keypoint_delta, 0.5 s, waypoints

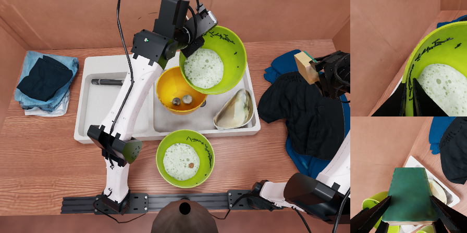R 379 515 347, -18 67 72, 48 70 -52, 55. L 52 507 484, 50 56 66, 55 38 -74, 7. Camera 887, -3 93 38, 100 4 0

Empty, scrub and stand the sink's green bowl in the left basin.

R500500500520528479480472521 L561521496483488524497483511
